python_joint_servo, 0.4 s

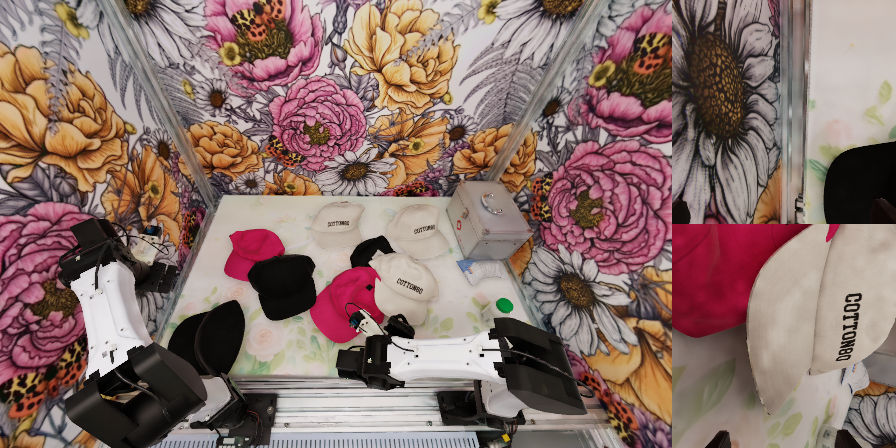R joints 78 99 57 -67 51 32, 175 -109 90, 72 -35 -59, 46 -40 80, 55. L joints 40 80 77 -58 0 43, 258 522 214, 37 31 -87, 1 -94 -33, 92. Camera -60 58 795, 64 -1 -76, -1 -100 0
right.servo_j([1.367, 1.730, 1.002, -1.168, 0.897, 0.566])
right.gripper.move(0.055)
left.servo_j([0.701, 1.393, 1.345, -1.018, -0.003, 0.757])
left.gripper.move(0.092)

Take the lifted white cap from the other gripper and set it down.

right.servo_j([1.385, 1.708, 0.987, -1.230, 0.909, 0.670])
right.gripper.move(0.056)
left.gripper.move(0.093)
